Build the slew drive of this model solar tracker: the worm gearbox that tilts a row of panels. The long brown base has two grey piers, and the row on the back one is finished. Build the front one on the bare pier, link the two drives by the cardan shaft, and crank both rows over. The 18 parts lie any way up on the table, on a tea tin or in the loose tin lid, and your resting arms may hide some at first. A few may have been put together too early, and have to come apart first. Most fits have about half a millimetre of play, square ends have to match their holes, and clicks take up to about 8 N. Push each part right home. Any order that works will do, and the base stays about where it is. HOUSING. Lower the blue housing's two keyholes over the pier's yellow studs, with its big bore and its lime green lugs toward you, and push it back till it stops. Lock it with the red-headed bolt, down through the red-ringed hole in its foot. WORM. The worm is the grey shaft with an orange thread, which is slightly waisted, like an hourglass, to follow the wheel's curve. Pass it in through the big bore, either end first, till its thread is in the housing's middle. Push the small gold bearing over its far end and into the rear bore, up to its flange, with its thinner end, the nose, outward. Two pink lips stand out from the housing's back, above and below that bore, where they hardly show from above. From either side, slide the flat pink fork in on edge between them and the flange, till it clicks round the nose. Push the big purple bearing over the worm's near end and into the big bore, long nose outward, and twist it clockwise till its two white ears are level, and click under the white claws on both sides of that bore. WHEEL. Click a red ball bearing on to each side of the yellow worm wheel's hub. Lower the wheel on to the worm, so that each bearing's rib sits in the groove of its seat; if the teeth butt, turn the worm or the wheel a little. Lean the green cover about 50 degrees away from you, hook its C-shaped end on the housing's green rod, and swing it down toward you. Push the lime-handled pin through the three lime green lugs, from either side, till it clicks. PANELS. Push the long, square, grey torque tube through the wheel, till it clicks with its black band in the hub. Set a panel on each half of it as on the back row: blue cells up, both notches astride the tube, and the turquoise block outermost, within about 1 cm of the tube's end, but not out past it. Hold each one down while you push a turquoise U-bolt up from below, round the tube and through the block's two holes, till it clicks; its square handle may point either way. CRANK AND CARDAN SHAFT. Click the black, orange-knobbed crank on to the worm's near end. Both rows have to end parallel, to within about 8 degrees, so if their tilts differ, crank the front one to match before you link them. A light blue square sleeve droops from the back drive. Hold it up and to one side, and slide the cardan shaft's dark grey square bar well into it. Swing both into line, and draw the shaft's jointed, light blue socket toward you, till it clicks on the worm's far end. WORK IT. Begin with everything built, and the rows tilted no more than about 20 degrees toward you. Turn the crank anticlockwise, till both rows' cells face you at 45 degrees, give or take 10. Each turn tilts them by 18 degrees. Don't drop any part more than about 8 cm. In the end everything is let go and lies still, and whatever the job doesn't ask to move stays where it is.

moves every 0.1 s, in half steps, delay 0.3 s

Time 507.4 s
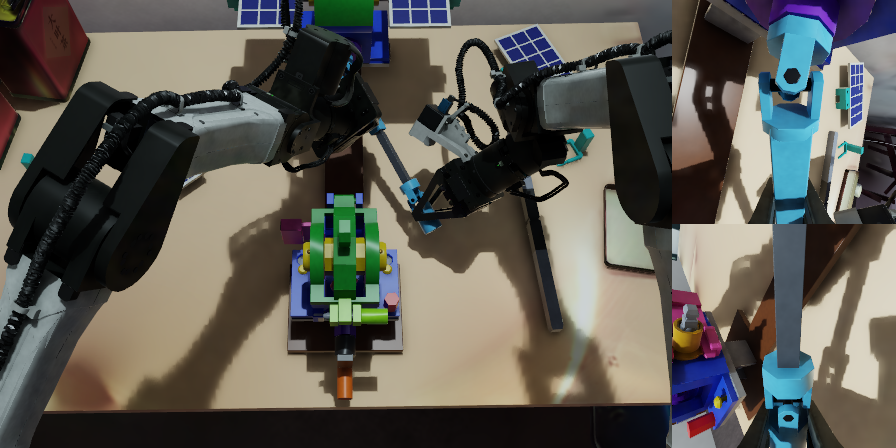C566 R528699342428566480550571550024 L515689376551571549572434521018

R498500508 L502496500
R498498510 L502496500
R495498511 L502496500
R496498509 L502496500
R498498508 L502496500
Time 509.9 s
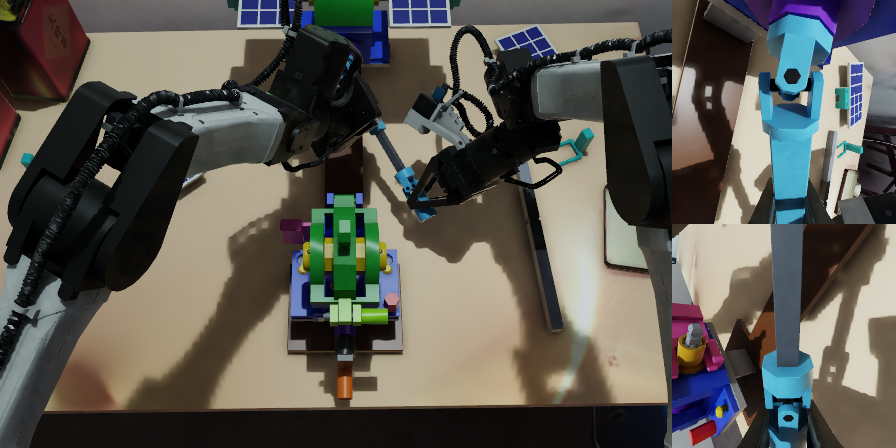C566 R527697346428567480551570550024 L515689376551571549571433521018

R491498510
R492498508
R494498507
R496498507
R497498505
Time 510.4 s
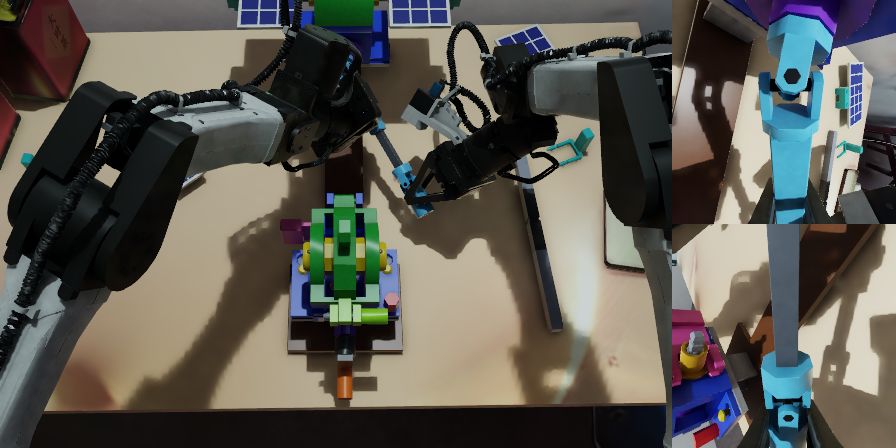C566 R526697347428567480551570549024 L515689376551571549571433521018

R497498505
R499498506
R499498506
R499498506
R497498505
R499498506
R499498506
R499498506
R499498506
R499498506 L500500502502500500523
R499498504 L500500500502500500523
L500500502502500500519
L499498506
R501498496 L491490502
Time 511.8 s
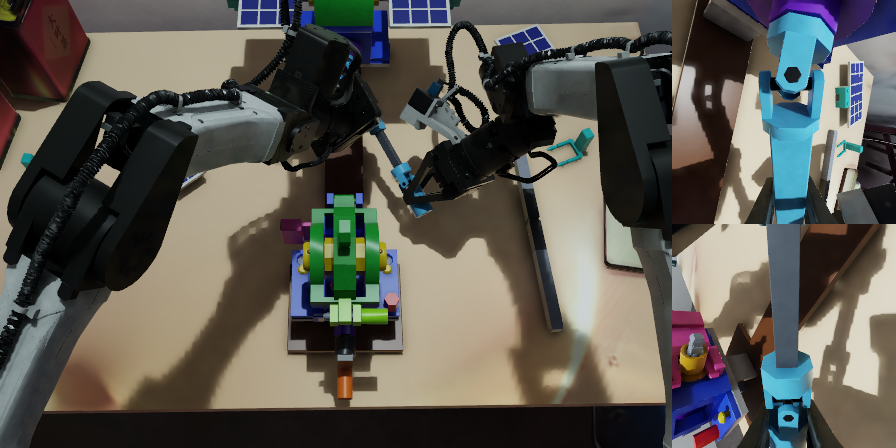C566 R525697348428567480551570550024 L515689376552571548571434522030

R501498496 L487482495
R501498496 L478470487
R501498496 L473456482
R501498496 L462438479510500502500
R501498496 L451428479511502505500
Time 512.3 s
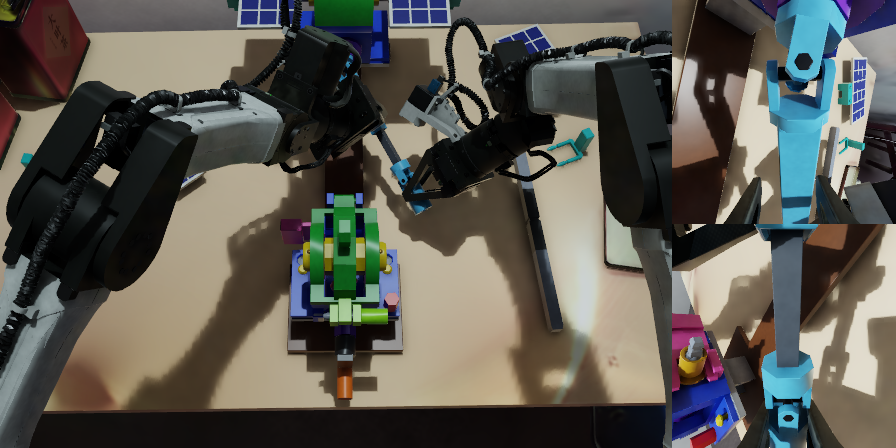C566 R525697349428567481551569551024 L514690374552572546572434523039

R501498496 L438430476514508511500
R501498496 L430438474517514516500
R501498496 L432454472514516520500
R501498496 L428466463511518523500
R501498496 L426470457511522525500
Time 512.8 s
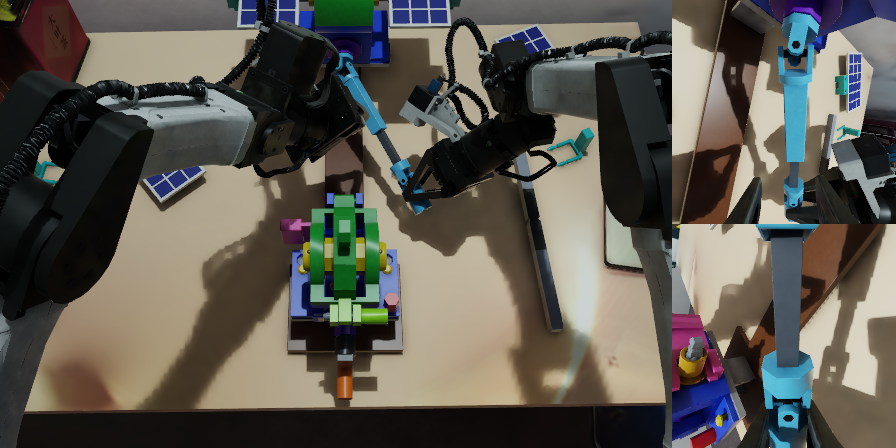C566 R525697349428567481551569551024 L507679368550573546574436521039

L419470449508524528500
L439478464507518522500
L440478464508520520500
L434482456505522522500
L421482443502524525500
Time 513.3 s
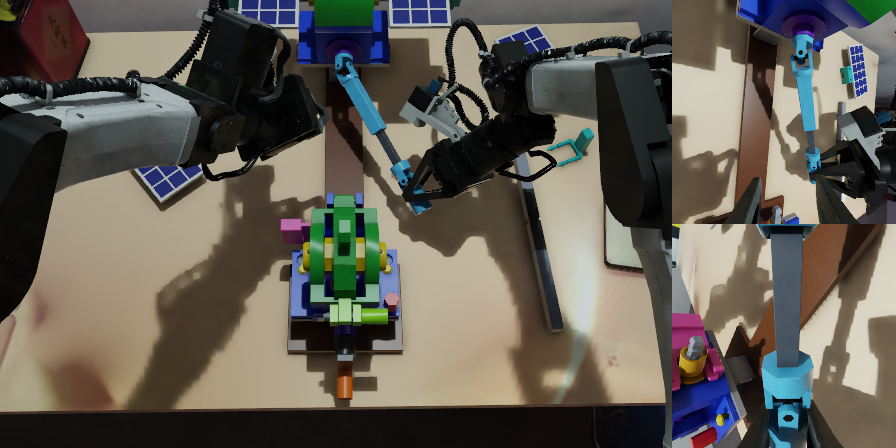C566 R525697348428567481551570550024 L494670362546576546582444509039

L437482459503518521500
L440480458504520519500
L438484449501524521500
L422486437501526525500
L437490451499520520500
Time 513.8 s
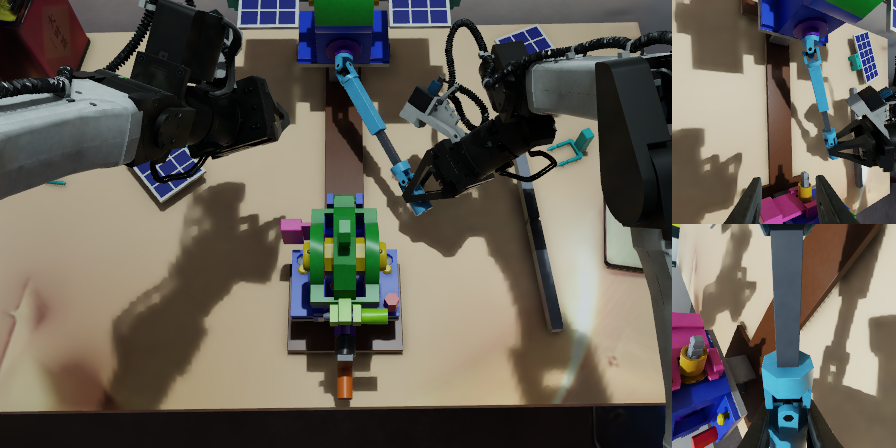C566 R525697348428567481551570550024 L483663356543578545588453498039

L439488451500522518500
L437492445500524518500
L423490433498526520500
L438494447498520518500
L444488448498524516500
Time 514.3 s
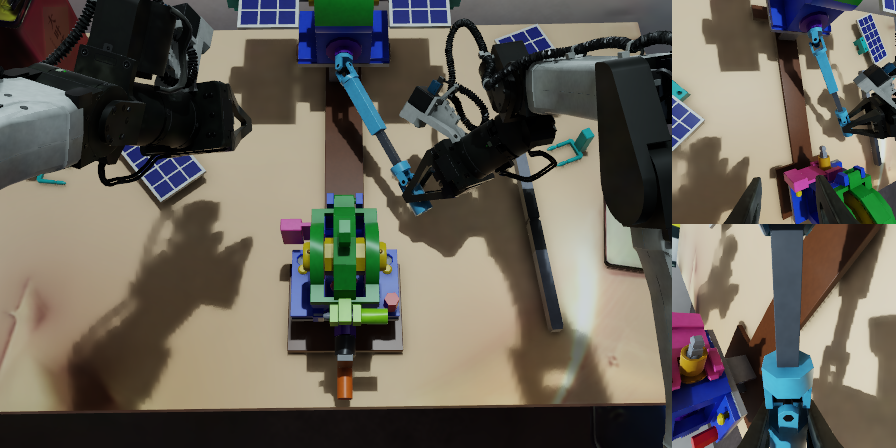C566 R525697348428567481551570550024 L473657350540581543591462487039

L441492442496526516500
L428490430496528518500
L443494442495522515500
L448494441495526513500
L445496436495528513500
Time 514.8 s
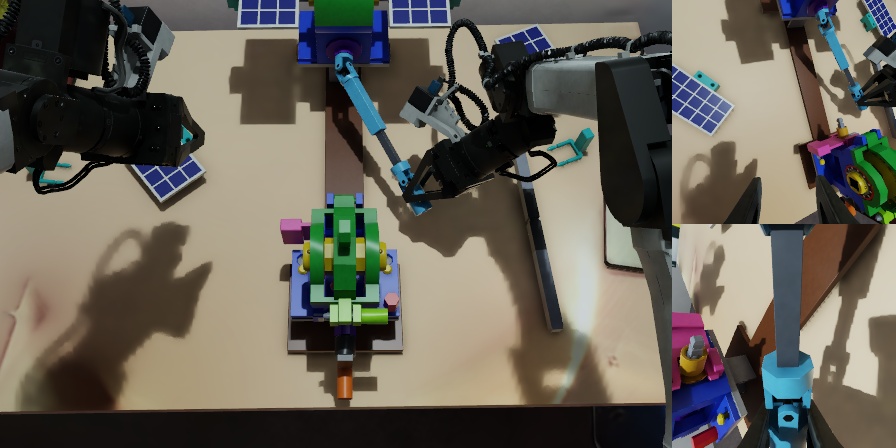C566 R525697348428567481551570550024 L460651343538583540592470476039

L432490429495530515500
L448494441495524511500
L455494436493526511500
L457498435492528508500
L451494436494526509500
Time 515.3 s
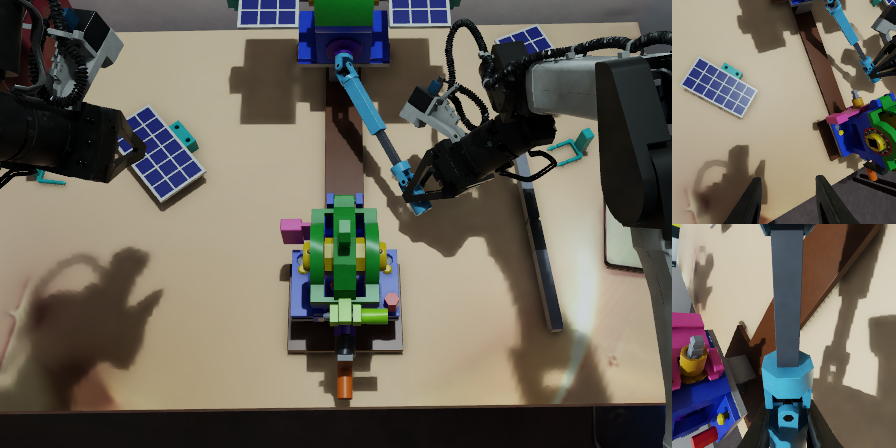C566 R525697348428567481551570550024 L448645336535585538591478465039

L460490442496524507500
L473492449495522505500
L482496453495520503500
L485496460496518501500
L487494466498514500500
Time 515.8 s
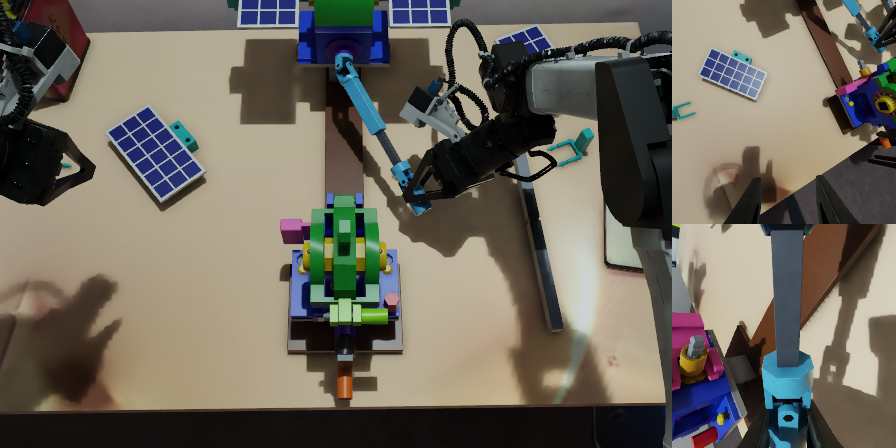C566 R525697348428567480551570550024 L438641328534587535588483455039

L490494471498512500500
L492494473498512500500
L491494475498512500500
L491492475498510500500
L492492480498508500500
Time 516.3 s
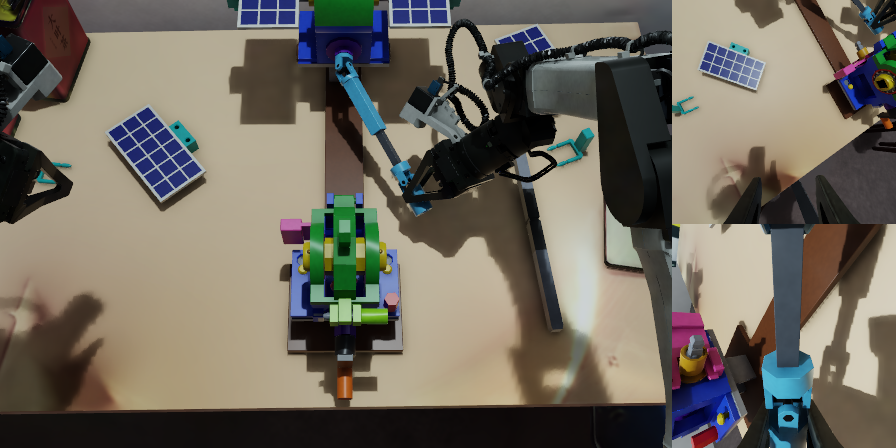C566 R525697348428567480551570550024 L435639324535588532585485449039

L497492485498508500500
L500494490498506498500
L502494492
L502496492
L502496492
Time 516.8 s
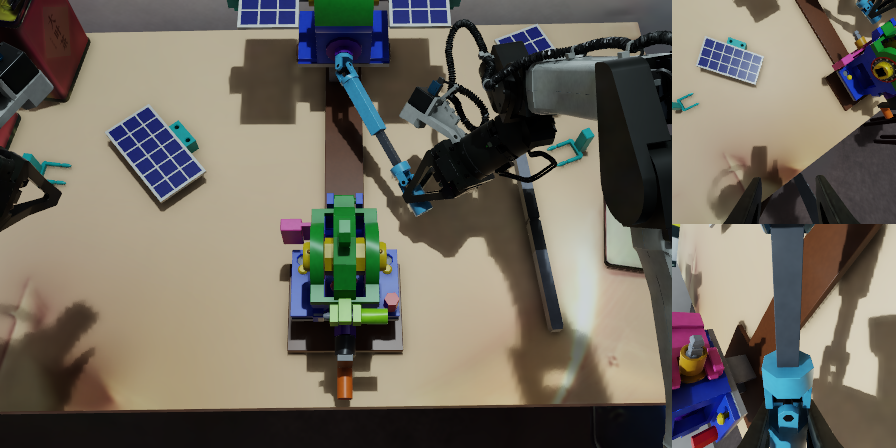C566 R525697348428567480551570550024 L433639321536589530583485446039

L501498494
L501498496
hold
hold
hold
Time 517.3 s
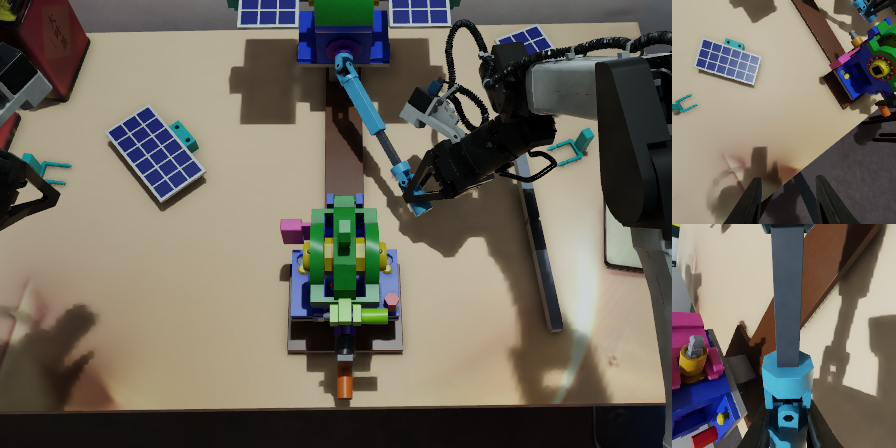C566 R525697348428567480551570550024 L433638321537588529582484445039

hold
R494496509498502498490
R486490517
R482486527497504497490
R476484534497506495490
R473490529494508499490
R471500518487510501490
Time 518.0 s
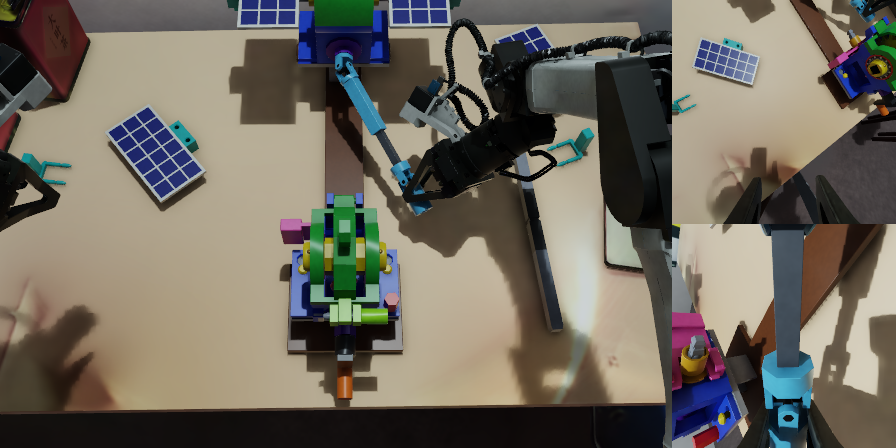C566 R525696349428567480551570550024 L433638320537588529582484445039

R467506509482514508490
R462508504478516517490
R459512499476518523490
R457514500477520528490
R459518499481518529490
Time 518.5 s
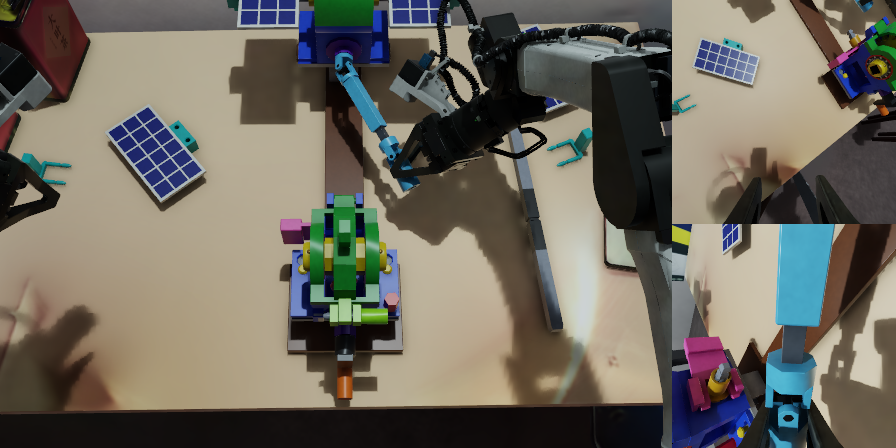C566 R521691354426565483552571547024 L433638320537588529582484445039

R464520496484514527490
R467518499486512526490
R469516499488512524490
R469518499488512524490
R469516499491512523490
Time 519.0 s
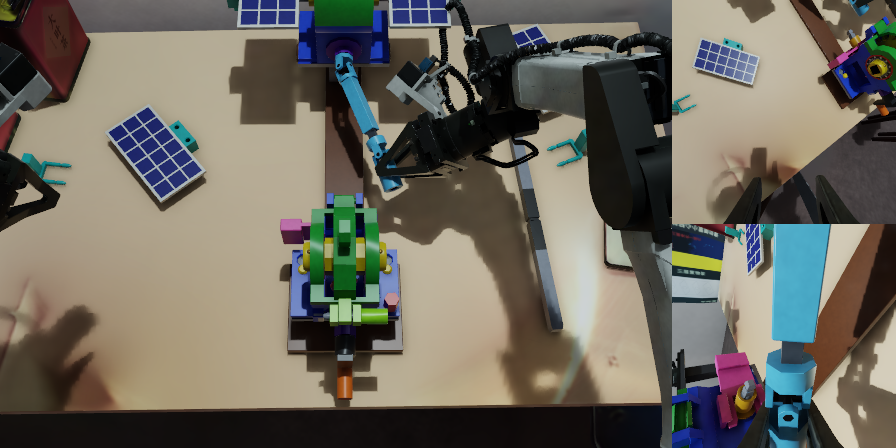C566 R515689353416552484545583534024 L433638320537588529582484445039

R469510501491510523490
R469508499491510523490
R471504502491508523490
R475504502491508521490
R477502503492506519490
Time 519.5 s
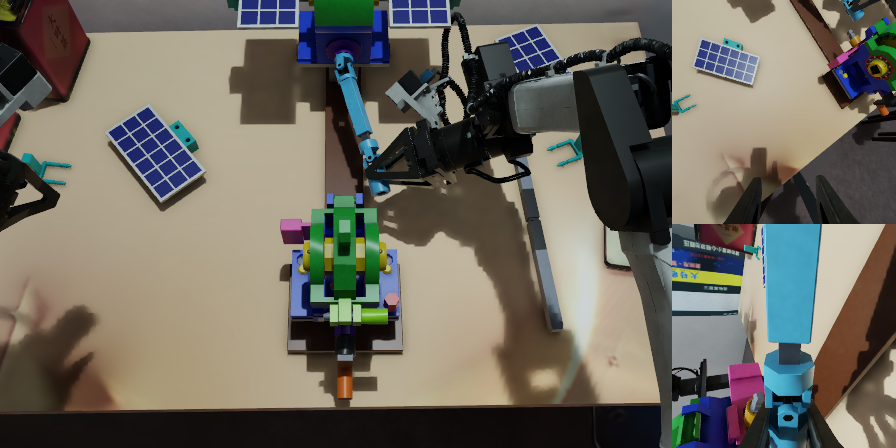C566 R512690352409540488536589526024 L433638320537588529582484445039

R476504505492506517490
R478504505494506517490
R478506505494506517490
R482508506496506516490
R482510508497506514490
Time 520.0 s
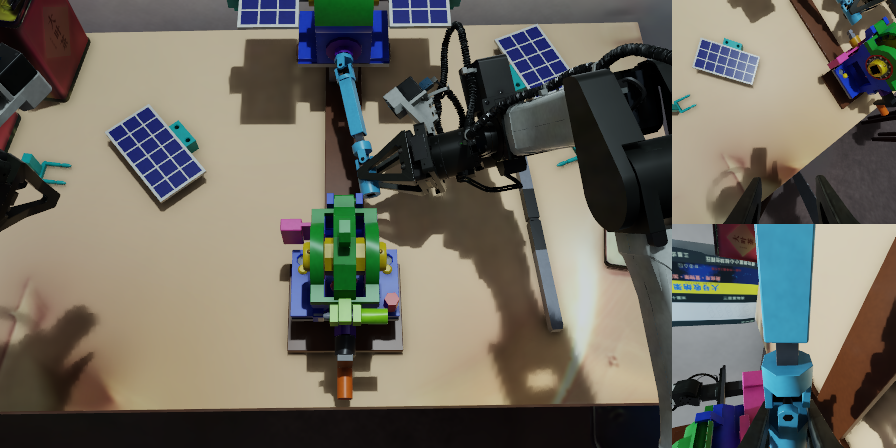C566 R509689351405531490529594518024 L433638320537588529582484445039

R484512509497504514490
R484514507497504514490
R485516503495504513490
R485516501495504511490
R485516501493504511490
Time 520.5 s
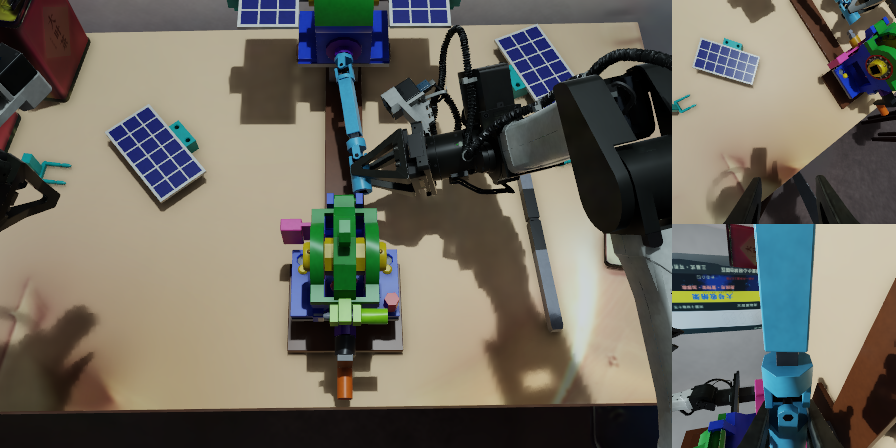C566 R506687352403523492522597512024 L433638320537588529582484445039

R485516501495504511490
R487516501495506511490
R489516502495506511490
R489514502495506511490
R487512501496506509490
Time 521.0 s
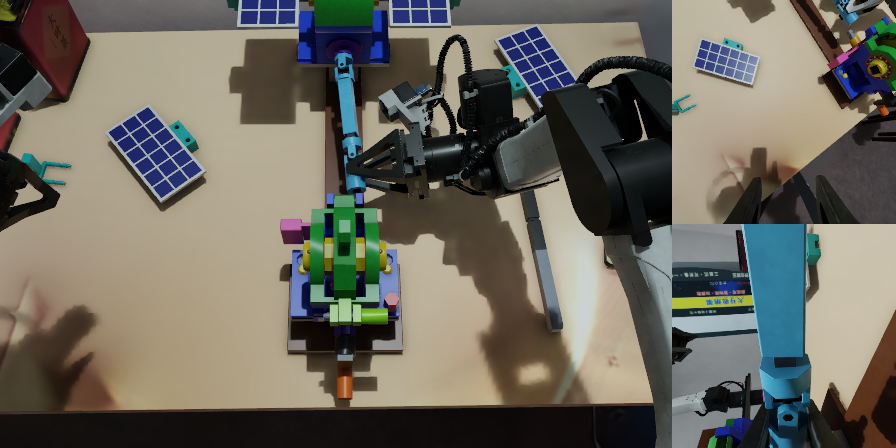C566 R505687352402516493516598507024 L433638320537588529582484445039

R487512501496506509490
R487510501496508509490
R489512502495508511490
R489512502495508511490
R491514502498508508490
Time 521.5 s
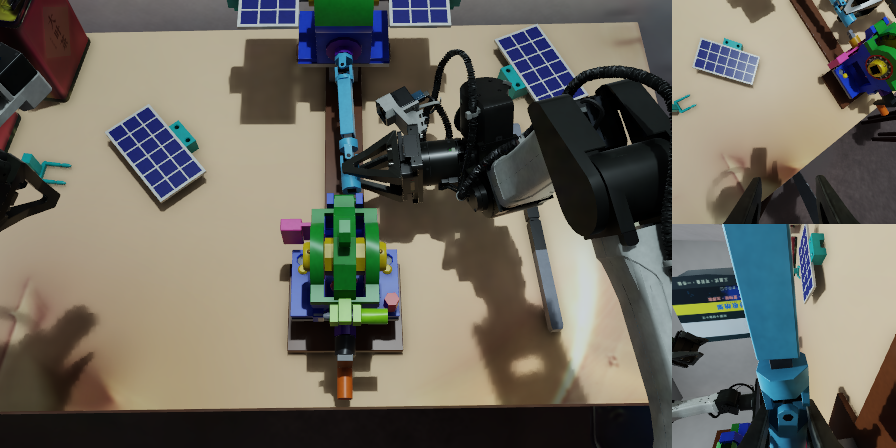C566 R503687352401511494511599501024 L433638320537588529582484445039

R491512504501506504490
R490508506505506503490
R492510506505506503490
R492510506507506504490
R492510508508506502490
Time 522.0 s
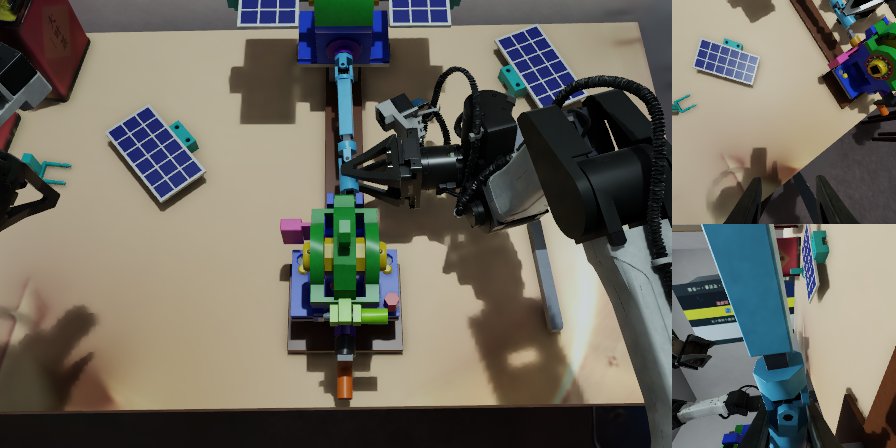C566 R503687351400507495507600496024 L433638320537588529582484445039

R494506507506506501490
R496500507504504501490
R499498506
R501498504
R501498504
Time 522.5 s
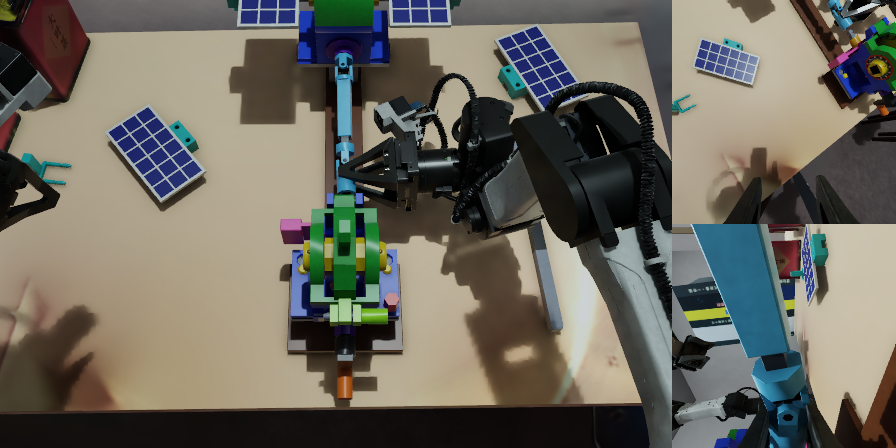C566 R502689352400506497506600497024 L433638320537588529582484445039

R501498504
R501498504
R501498504
R501498504
R501498504
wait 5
R500500498502502500490
R501500496
R501500494503504503490
R502502492502506502490
R502504490500506502490
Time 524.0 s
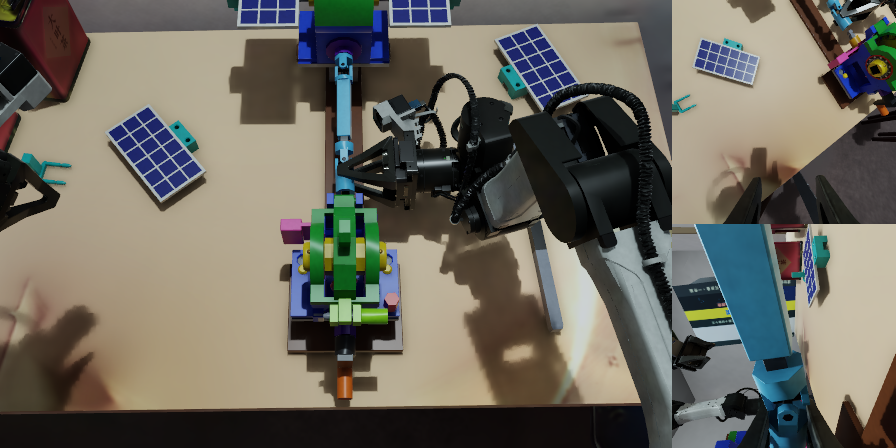C566 R501689352400505497505600498024 L433638320537588529582484445039

R503506486496506499490
R503508486494504499490
R502508484494502499490
R502506484494500499490
R502506484492500498490
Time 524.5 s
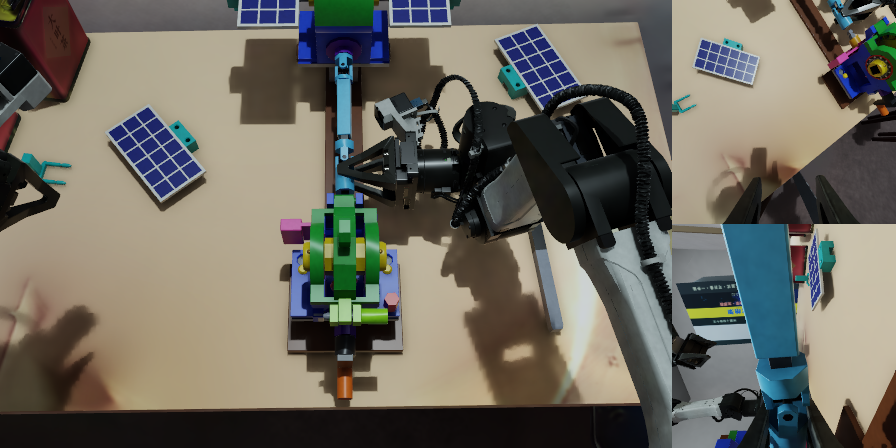C566 R502688352400504499504600502024 L433638320537588529582484445039

R500506484492500500490
R500506482492498500490
R500504484494498501490
R499504487494498499490
R498502491
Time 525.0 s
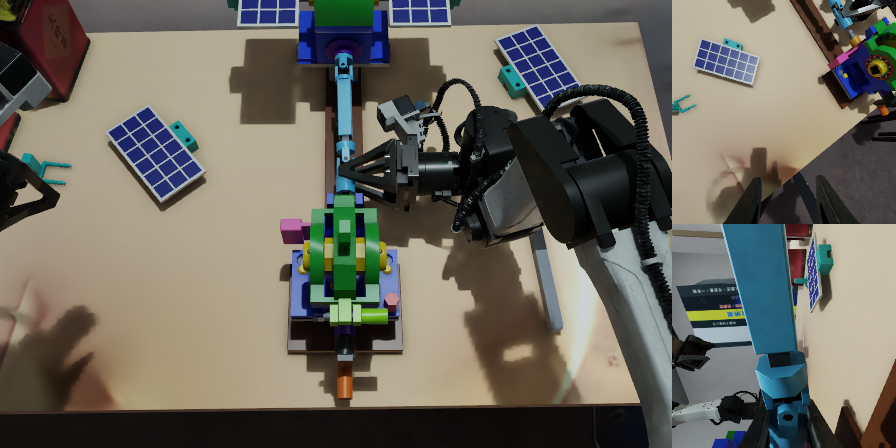C566 R502688352400504501504600502024 L433638320537588529582484445039

R499500494
hold
hold
R498496500
R498496498
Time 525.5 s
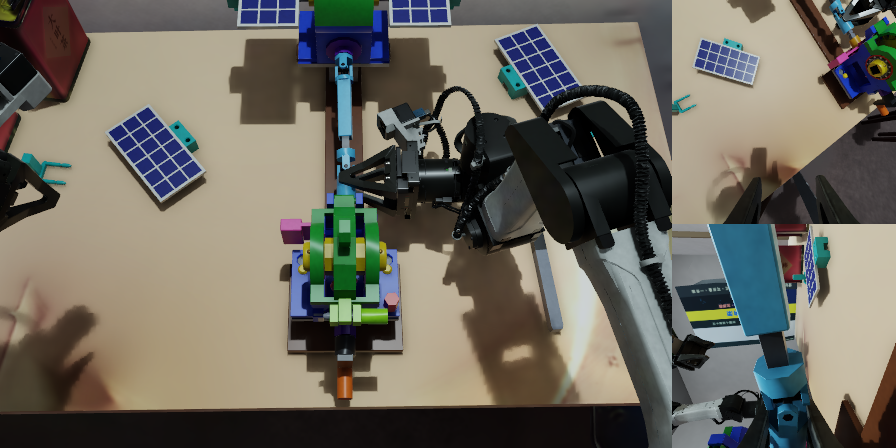C566 R502689350400504501504600500024 L433638320537588529582484445039

R498496498
R499496496
R499496494
R500496492
R499496487
R498496483
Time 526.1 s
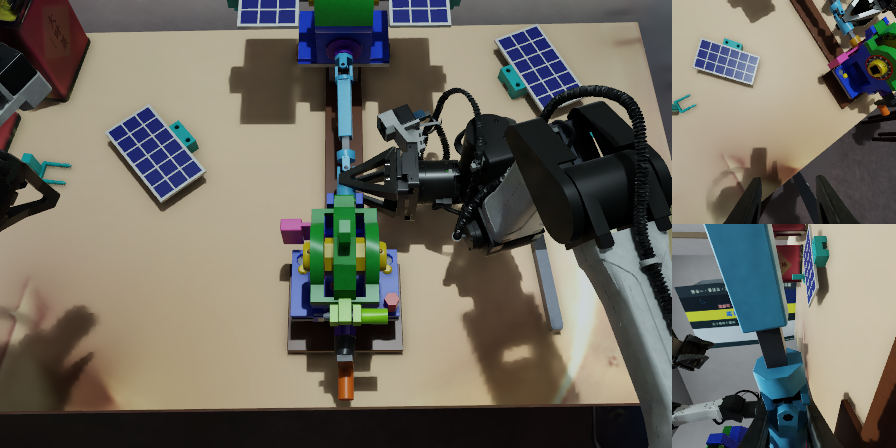C566 R502690349400504501504600499024 L433638320537588529582484445039

R497496485
R497496485
R497496485500492500490
R497496485500492500490
R497496485500492500490
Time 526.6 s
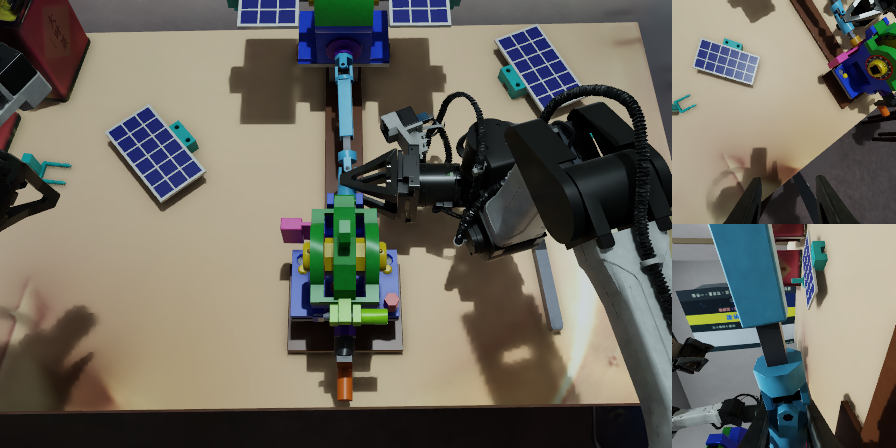C566 R502690349400504504504600499024 L433638320537588529582484445039

R497496485500492500490
R497496487502492500490
R497496487502492500490
R497498487502494500490
R496498489502494500490
R496498489500494502490
